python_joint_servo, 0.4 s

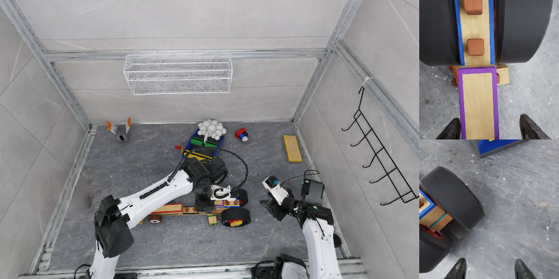R joints -20 56 37 -44 -40 -50, 243 -277 132, 55 48 -68, 65 -76 -1, 45. L joints -55 118 111 -75 8 36, 231 -58 136, -4 -20 -98, -100 2 3, 57. Camera -67 -30 912, 61 -4 -79, -5 -100 2
right.servo_j([-0.349, 0.979, 0.653, -0.759, -0.706, -0.881])
right.gripper.move(0.045)
left.servo_j([-0.955, 2.065, 1.934, -1.305, 0.145, 0.633])
left.gripper.move(0.057)

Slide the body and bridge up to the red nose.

left.servo_j([-0.896, 1.885, 1.607, -0.993, 0.227, 0.661])
left.gripper.move(0.058)
